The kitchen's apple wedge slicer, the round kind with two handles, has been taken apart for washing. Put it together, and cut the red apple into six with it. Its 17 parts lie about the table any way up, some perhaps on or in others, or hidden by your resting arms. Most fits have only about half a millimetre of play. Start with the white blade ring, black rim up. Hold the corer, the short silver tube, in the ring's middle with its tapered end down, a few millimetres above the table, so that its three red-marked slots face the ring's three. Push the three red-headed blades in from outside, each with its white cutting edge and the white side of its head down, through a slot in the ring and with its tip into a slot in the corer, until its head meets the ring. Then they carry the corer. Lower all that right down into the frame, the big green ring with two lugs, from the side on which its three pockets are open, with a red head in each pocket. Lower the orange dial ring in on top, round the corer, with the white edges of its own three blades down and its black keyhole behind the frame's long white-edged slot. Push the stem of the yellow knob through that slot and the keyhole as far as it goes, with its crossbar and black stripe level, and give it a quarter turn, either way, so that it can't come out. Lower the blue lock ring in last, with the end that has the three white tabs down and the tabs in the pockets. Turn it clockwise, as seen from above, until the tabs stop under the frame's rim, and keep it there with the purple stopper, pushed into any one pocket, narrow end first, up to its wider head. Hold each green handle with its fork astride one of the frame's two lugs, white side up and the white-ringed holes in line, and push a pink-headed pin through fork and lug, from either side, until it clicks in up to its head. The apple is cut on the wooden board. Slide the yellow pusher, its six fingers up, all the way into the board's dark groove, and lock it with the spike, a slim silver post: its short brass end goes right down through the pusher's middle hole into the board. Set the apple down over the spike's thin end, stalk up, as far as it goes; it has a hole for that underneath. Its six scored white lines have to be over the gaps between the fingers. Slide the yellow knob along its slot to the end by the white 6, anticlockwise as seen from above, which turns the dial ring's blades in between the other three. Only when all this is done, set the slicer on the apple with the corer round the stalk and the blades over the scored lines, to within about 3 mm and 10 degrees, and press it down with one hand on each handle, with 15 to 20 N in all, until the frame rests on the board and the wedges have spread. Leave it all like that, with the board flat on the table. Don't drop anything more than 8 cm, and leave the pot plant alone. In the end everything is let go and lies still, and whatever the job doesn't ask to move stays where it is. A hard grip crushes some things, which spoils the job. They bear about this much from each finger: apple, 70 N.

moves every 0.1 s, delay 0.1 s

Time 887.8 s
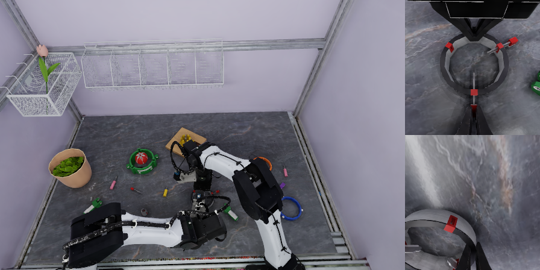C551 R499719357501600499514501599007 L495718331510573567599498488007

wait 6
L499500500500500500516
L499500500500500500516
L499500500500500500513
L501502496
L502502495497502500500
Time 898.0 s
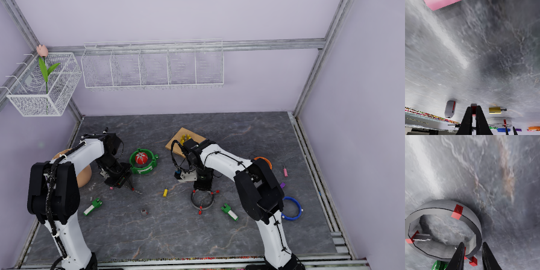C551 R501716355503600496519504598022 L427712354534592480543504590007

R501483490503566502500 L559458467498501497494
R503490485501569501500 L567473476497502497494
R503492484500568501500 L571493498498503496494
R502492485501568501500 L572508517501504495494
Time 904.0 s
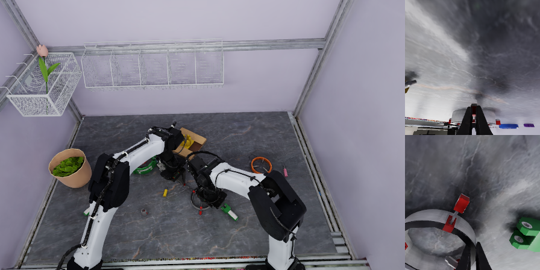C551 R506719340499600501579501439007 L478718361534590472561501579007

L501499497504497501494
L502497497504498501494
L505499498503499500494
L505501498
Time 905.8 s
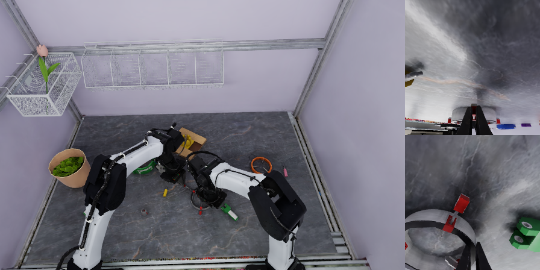C551 R506719340499600501579501439007 L478717360534591476558500581007

L504501499
L504501500
L504501500
L502501500
hold
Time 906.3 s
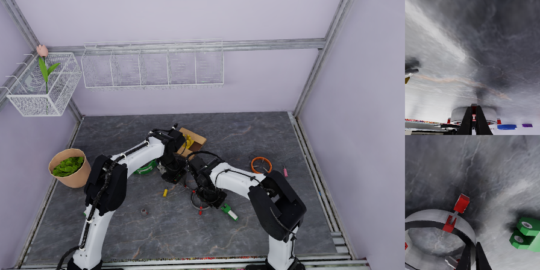C551 R506719340499600501579501439007 L479718359534591476559499581007

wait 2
L501501500500501501494
L502501500
L502501500
L502502499
L503502499
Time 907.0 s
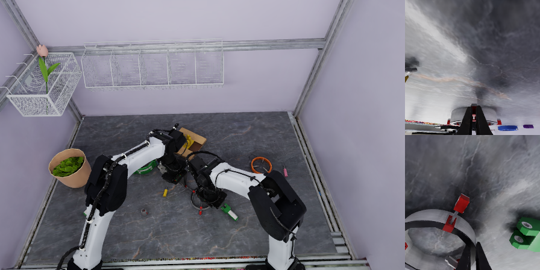C551 R506719340499600501579501439007 L480718359533591477559499581007

L504502498
L504501498
L504501498
L504501498
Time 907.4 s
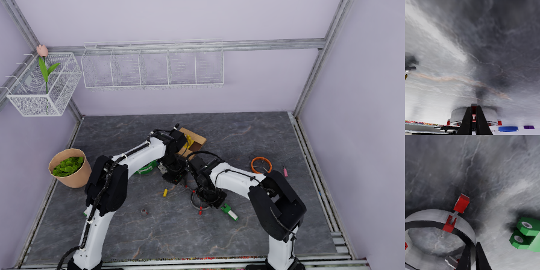C551 R506719340499600501579501439007 L480718359532592477559499581007

L504501498
L504501498
L504501498
L503501498
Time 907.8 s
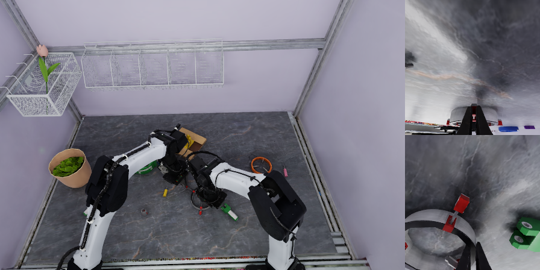C551 R506719340499600501579501439007 L481718359532592477559500581007

L503501498
L502501499
L502501499
L502501499
L502501499
L502501499
L502501499
L502501499
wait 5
L503501499499500498494
L504500498
L504501498
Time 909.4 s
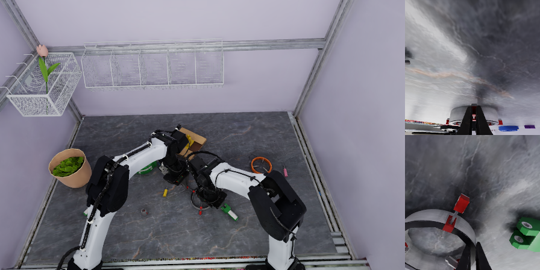C551 R506719340499600501579501439007 L481718358533591476559500581007

L504502497
L505502497
L505502496
L505502496
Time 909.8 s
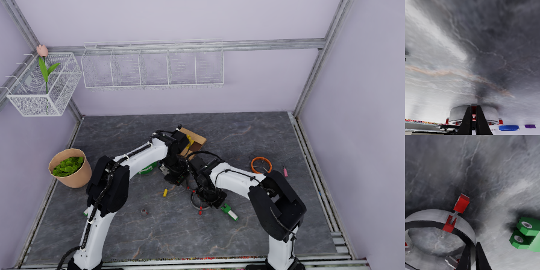C551 R506719340499600501579501438007 L482718358533591476559500580007

L505502496
L505501496
L504500496
L504501496
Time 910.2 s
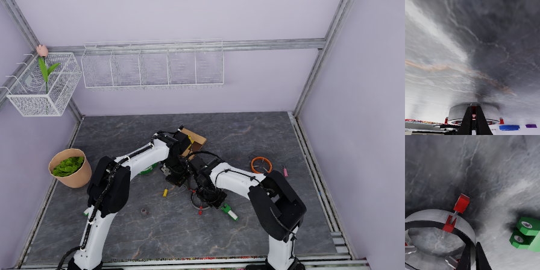C551 R506719340499600501579501438007 L484718357533591476560500580007

L505501496
L504502496
L504502497
L503502497
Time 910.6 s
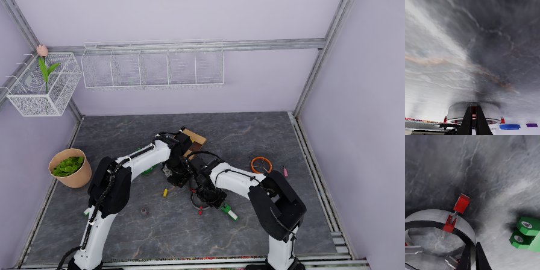C551 R506719340499600501578501438007 L485718355534591475560500580007

L502502498
L502501498
L501501498
L501501499
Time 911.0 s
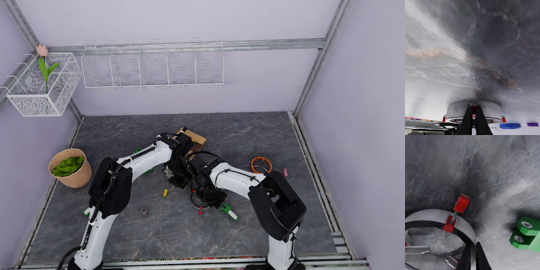C551 R506719340499600501578501438007 L487718354534590474560500580007

L501501498
L500501498
L500501498
L500501498
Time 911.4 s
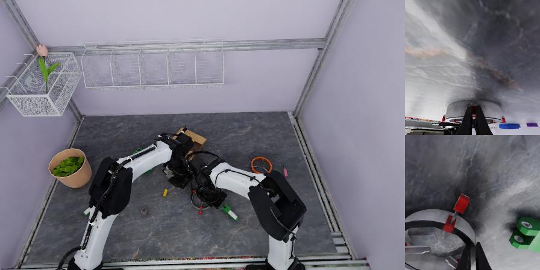C551 R506719340499600501578501438007 L487718354534590474559501581007

L500501498
L500501498
L500501498
L500501498
hold
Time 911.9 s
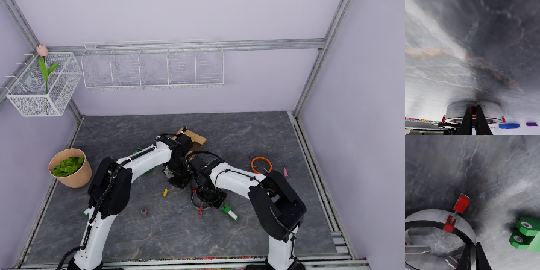C551 R506719340500600501579501438007 L487718354535590475559500581007

L500501498
L500501498501500501516
L499501498501500501516
L499500498500501501513
L497497500
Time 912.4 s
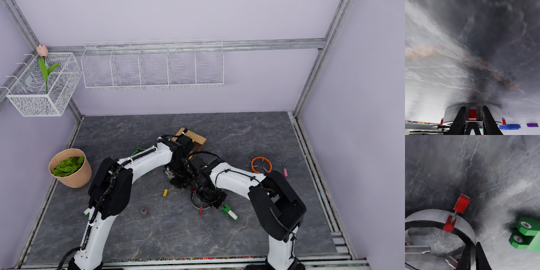C551 R506719340500600501579501438007 L487719354535591476559499581021

L497496500
L497496500
L498496500
L498496501
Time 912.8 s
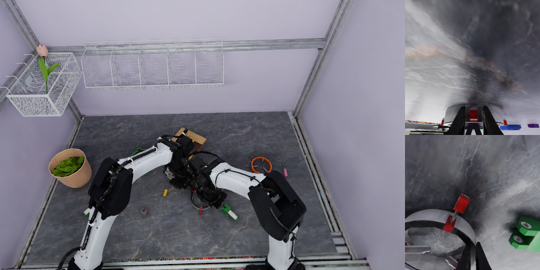C551 R506719340500600501579501439007 L487719354534591475559500581021

L499497502
L499498503
L499499502
L499499502
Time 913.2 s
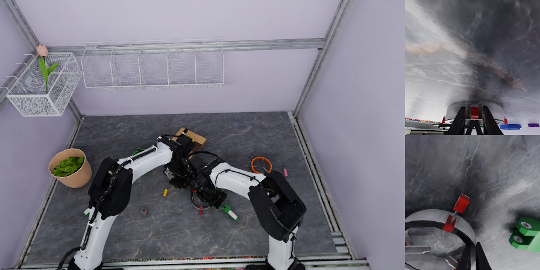C551 R506719340500600501579501439007 L487718353534591475559500581021

L499500502
L499500502
L499500502
hold
R500500500500500501516
R500500500500500501516
R500500500500500501513
hold
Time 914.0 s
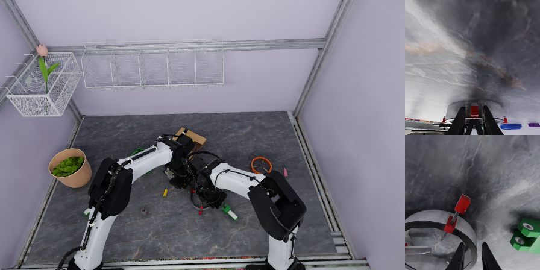C551 R506720340499600501579501439021 L487718353534591475559500580021

hold
R501498499
R501498499
R501498499
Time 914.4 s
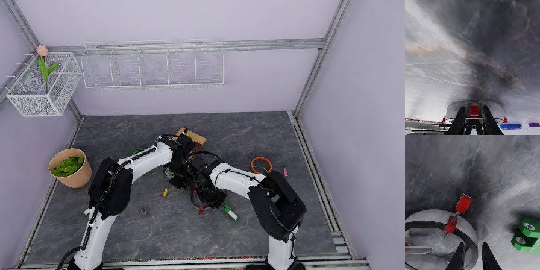C551 R506720340499600501579501439022 L487718353534591475560500580021

R501499499
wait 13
L492490504501500500500
L485480509502501500500
R502489498499500499500 L465470513511510498500
R504478495498500498500 L448464515521519496500
R492472499502492499500 L431463506526526497500
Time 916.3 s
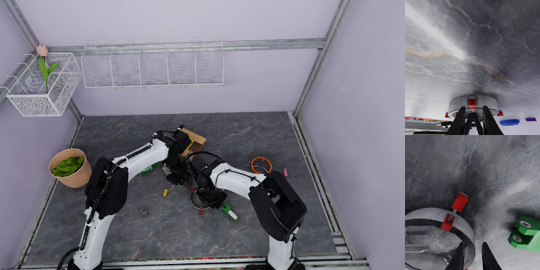C551 R506719339500600499579500439022 L482713357535591479562494578021

R478469506507484501500 L426466501528529499500
R450477510516466502508 L426474496528530502500
R428484510524451502508 L426479492527530504500
R414489506527444502510 L426482488526531508500
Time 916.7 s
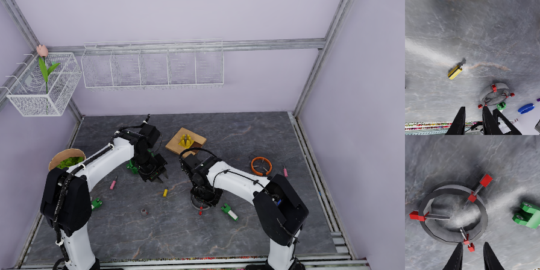C551 R498711338497600506590505456027 L458700356535594496577474558021

R408492506528443502506 L427482487526531510500
R409494503528447501507 L427483482525532513500
R409494499529449501500 L427486478523533516500
R413493494528454501500 L427488473521534519500
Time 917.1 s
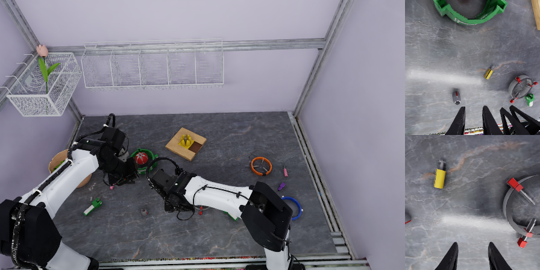C551 R473708334486596524598510516037 L434691351529595514590468528021

R416491491526458503500 L428490469518534522500
R433494492520469503500 L433493467515532523500
R448496494515479503500 L438495467512529524500
R466498500510489503500 L452499473508520519500
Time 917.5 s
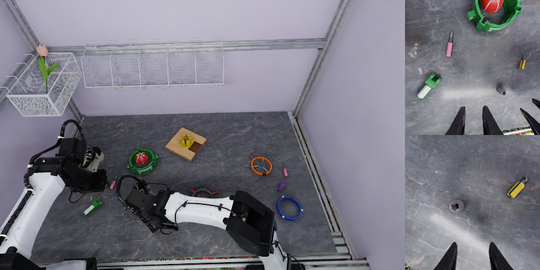C551 R454707327474591533584504554038 L413685343517594528598482502021

R476500505507495503500 L464502480505512514500
R482500507505498504500 L481505489501508508500
R484501508504500504500 L492508495499506505500
R484501507504500504500 L498509499498504502500
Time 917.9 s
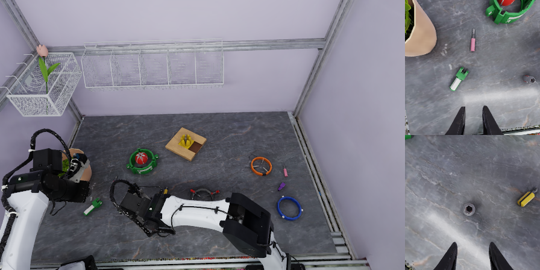C551 R449706326471589535578501562038 L400682336506593536599498489021

R485501507504501504500 L499508499498502501500
R487501505503500503500 L499508499
R490499503502500502500 L499508500
R494498501 L499507500
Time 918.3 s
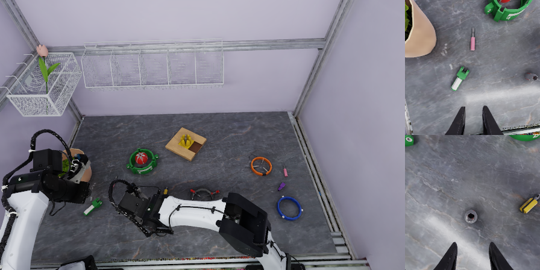C551 R446707327469588537578501562038 L400683335505593535599500485021

R497498500 L499504502
L499503502
R501501499 L499501503
L499500502
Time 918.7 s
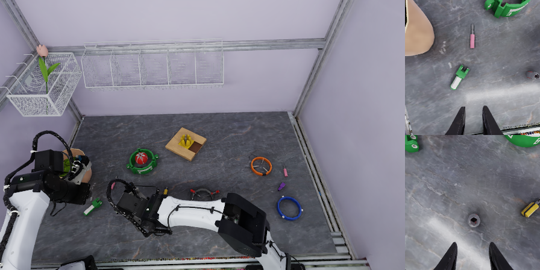C551 R445706328468587538578502562038 L400684335506594534599500485021

L499499502
hold
R501501499
R502501499
R502501499
R502501499
R502502499
hold
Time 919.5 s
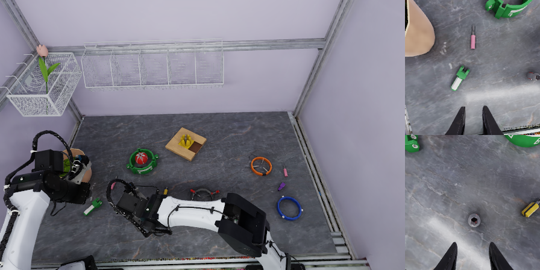C551 R445706328468587538578501563038 L399684336505594534599500485021

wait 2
R496509506500501501500
R492517512500503502500
R490522514501503502500
R490520515501503502500
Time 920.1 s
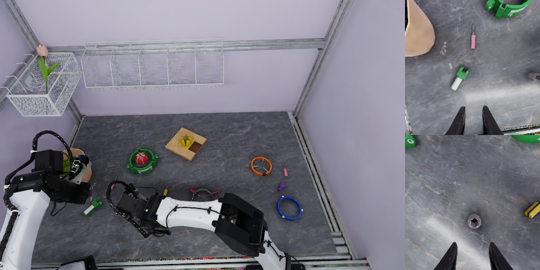C551 R444710328470588537578500563038 L399684336505594534599500485021

R491512515501502503500
R492508516501502503500
R493502515501502504500
R494499512501502504500
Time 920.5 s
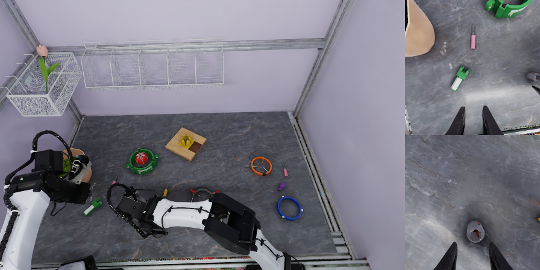C551 R443717329471588537579499562038 L399684336505594534599500485022

R495496509501501504500
R496496508501501503500
R496496508501501503500
R497496508501501503500
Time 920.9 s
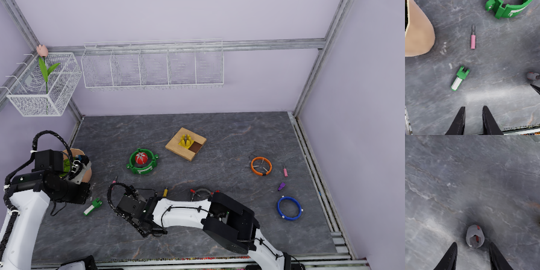C551 R442717330471588538579500562038 L399684336505594534599500485022

R497497507
R498498505
R498498502
hold
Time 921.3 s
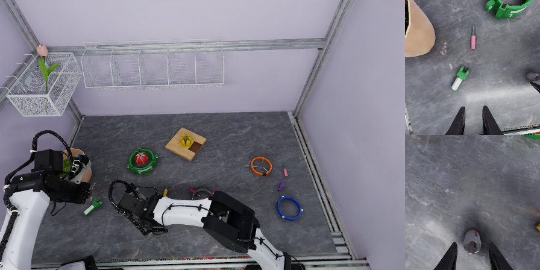C551 R442716332469587539579501561038 L399684336505594534599500485022

hold
hold
R500500499499500500461
R500500499499500500461
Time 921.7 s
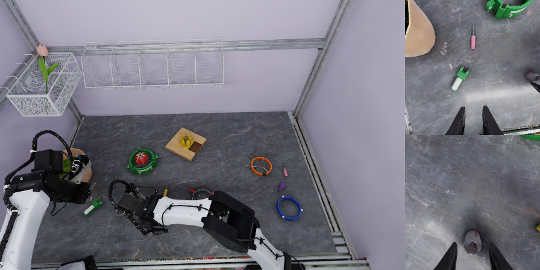C551 R442716332469587539579501561029 L399684336505594534599500485022

R500500499499500500481
R501501499499500500481
R501501499500500499481
hold
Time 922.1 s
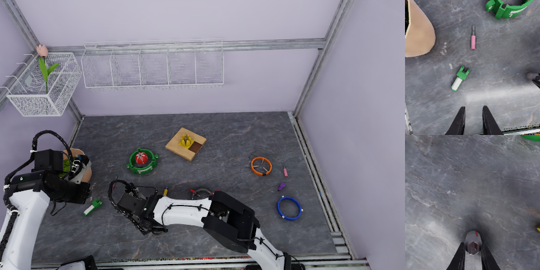C551 R441716332468587539579502561020 L399684336505594534599500485022

hold
R501501499
R502501499
R501501499
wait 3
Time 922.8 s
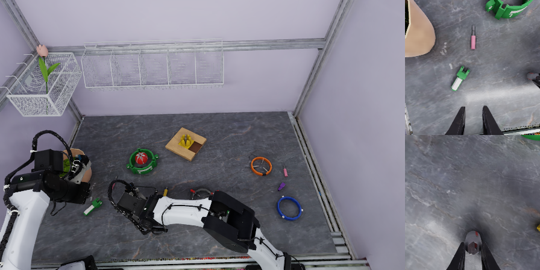C551 R442716332469587538579501561020 L399684336505594534599500485022

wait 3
R501485503500501502490 L516497510499492486500
R502470504499502503490 L532493520498483473500
R500449528500511522490 L551487534492472456511
R498430552500521541490 L565482542487465444511
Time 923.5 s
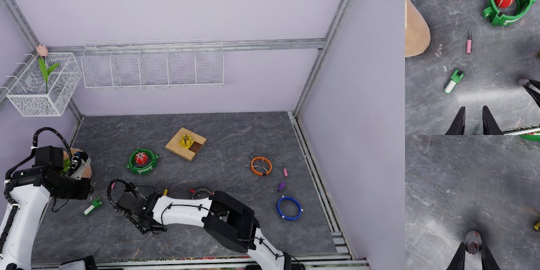C551 R442714333469587538580502560020 L403683339514593534599487495024

R510420568501526551490 L571479545480463441512
R516415573503527554490 L572478544474465441507
R521418565505522553490 L570476542467468443509
R524421558507519551490 L568476541462471445506
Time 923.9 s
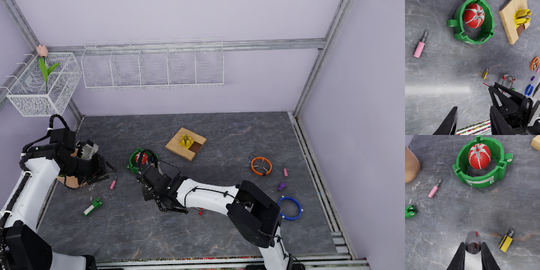C551 R449698354452571551587533536020 L421679354551582528575443532040

R528426550508515547490 L566476537456475448506
R531427546510514543490 L564476534452478450500
R527441533509510533490 L559478531451483456500
R522454521508506524490 L555481529451488460500
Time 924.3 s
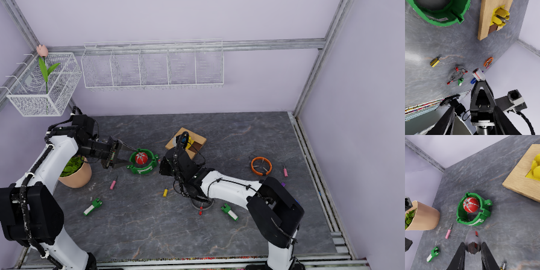C551 R462684373443548567576563519020 L439675368579559516532438572047

R511466507506501516490 L543487522462493470500
R503473499505499511490 L533494516472497479500
R499476496504497508490 L520495505482499486500
R499477495504497507490 L513494501489500491500
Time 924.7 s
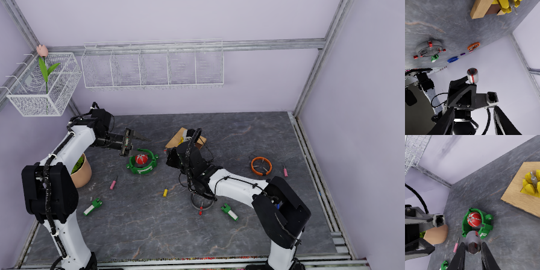C551 R466680377443540571569570516020 L450673377591540506512459591047

R499478495504497507490 L509495497493500494500
R500478496505498507490 L508496497495501495500
R500480497504498506490 L507498496495501496500
R500487499503499504490 L507498496496501496500
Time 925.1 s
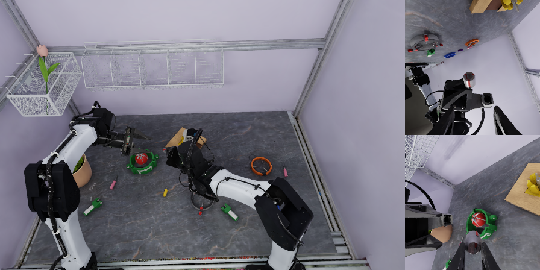C551 R466676376440536571566572519020 L451672378593537506509463593047

R500496500 L506499497496501497500
R501502500 L504501498497501498500
R501504499 L502502498
R501504500
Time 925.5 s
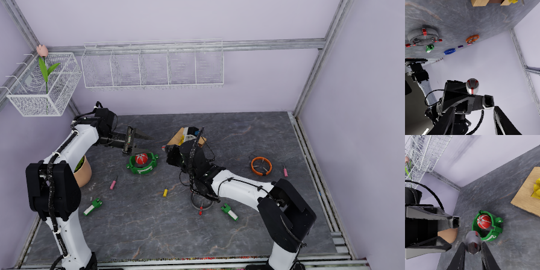C551 R466673376438533571564574521020 L453672377594535504509465593047

R500502500
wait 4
L507500504503498498500
L514499509506495497500
L518501505506496497500
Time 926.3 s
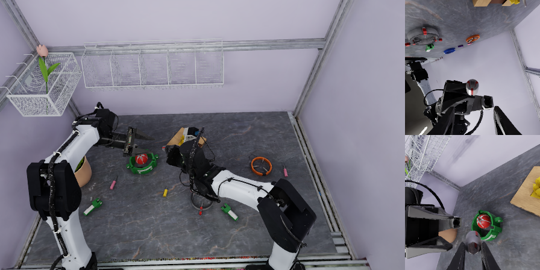C551 R466673376438533571564574521020 L454674378594534504508467594047

L518494502507497498500
L515489503508498498500
L512491503507498499500
L511494504506498500500
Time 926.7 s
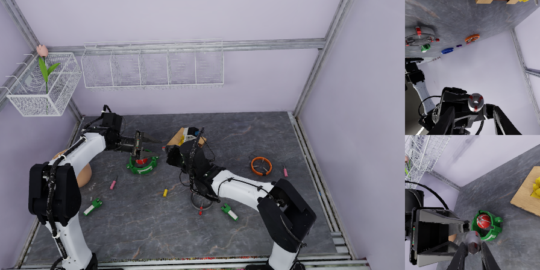C551 R466673376438533571564574521020 L460676377595532505506467594047

L511495504505498501500
L510496502505498501500
L510497500505498502500
L505497500505498502500
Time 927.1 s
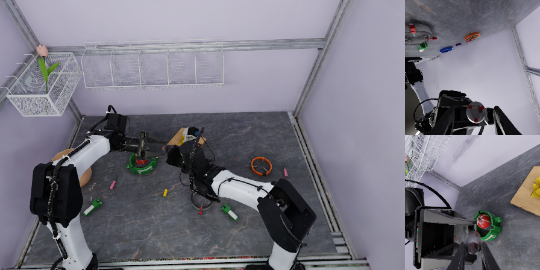C551 R466673376438533571564574521020 L464677377595530504506467594047

L502494502506498502500
L498492504506497502500
L498493503506497502500
L498493503506498502500
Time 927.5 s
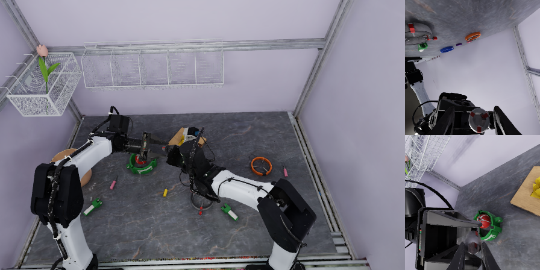C551 R466674376438533571564574521020 L466678376595530504506468594047

L497493502506498502500
L498494502505498502500
L498496502504499502500
L499500502
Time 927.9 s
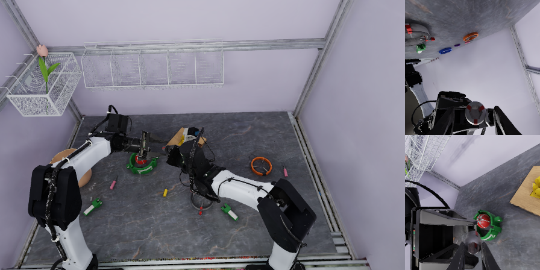C551 R466674376438533571564574521020 L465676377595531507506464593047

L499502501
hold
hold
hold
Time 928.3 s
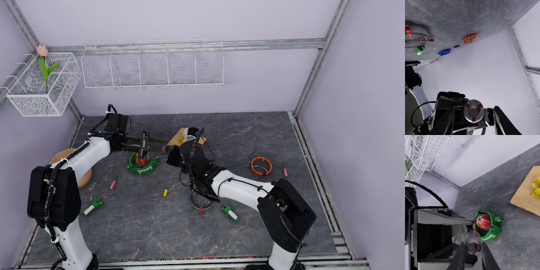C551 R466674376438533571564574521020 L465676377594532507505463593047

L500501500499500500460
L500501501499500500460
L500501501499500499474
L500500501499500499481
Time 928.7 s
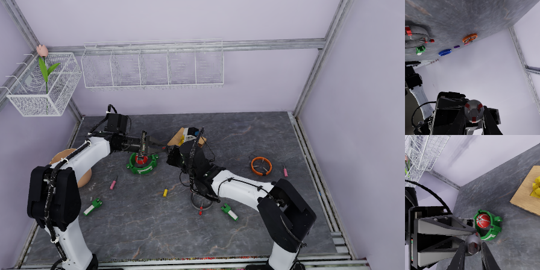C551 R466674376438533571564574521020 L465676377594532507505463593020

L500500501499500499481
L500501501499500499481
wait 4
R500500500500500500516
R500500500500500500516
R500500500500500500514
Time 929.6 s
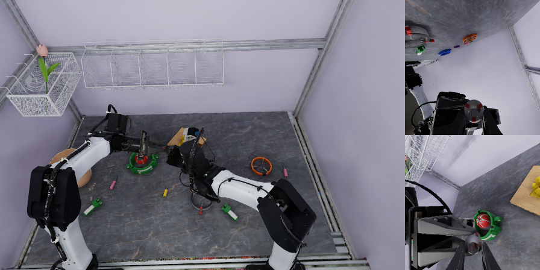C551 R466674376438534571564574521021 L465676377594532507505463593020

hold
hold
hold
hold
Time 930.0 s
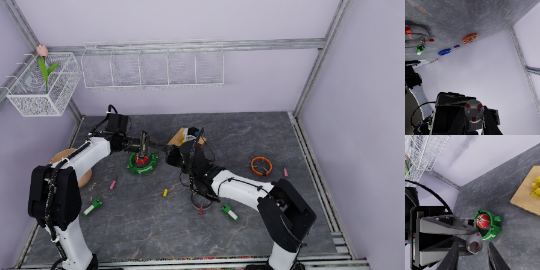C551 R466674376438534571564574521035 L465676377595532507505463593020

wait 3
R506498493
R512495485499500499500
R518493478
R523489473
R525504468493504495500 L505498486514507503490
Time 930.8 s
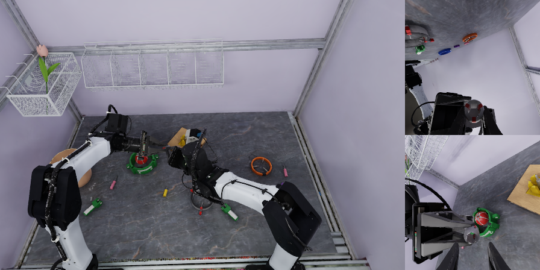C551 R468674374439535571565574520035 L465676377595531507505463593020

R526524463486508489500 L509496472528514505490
R529551453478514480500 L517497458545523506490
R536569445474519472500 L522496447558531507490
R543571440477521466493 L525496448564534506490
